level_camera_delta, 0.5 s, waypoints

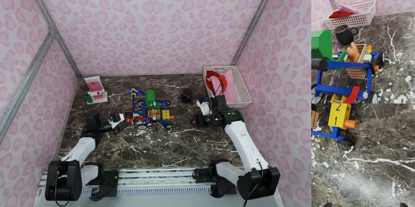R 219 801 417, -39 85 35, 92 31 25, 67. L -147 811 428, 89 21 40, 35 23 -91, 35. Camera 986, 0 83 55, 100 0 0

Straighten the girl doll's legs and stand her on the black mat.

R501501500500500500499 L460515550481486508465
